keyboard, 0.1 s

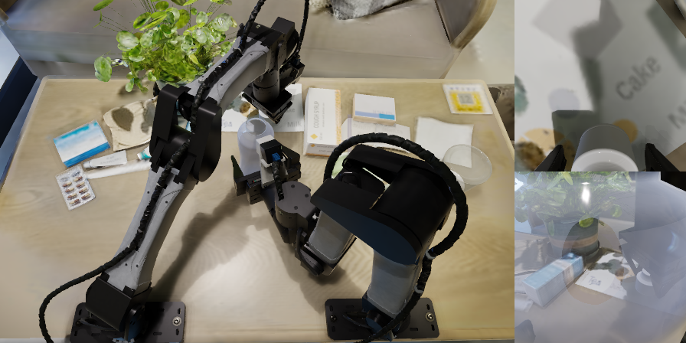R 2 622 383, -38 10 92, 92 1 38, 92. L 30 699 551, 7 99 13, 72 4 -69, 60. Camera 723, 1 88 48, 100 -1 0

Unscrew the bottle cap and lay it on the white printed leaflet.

L> r2
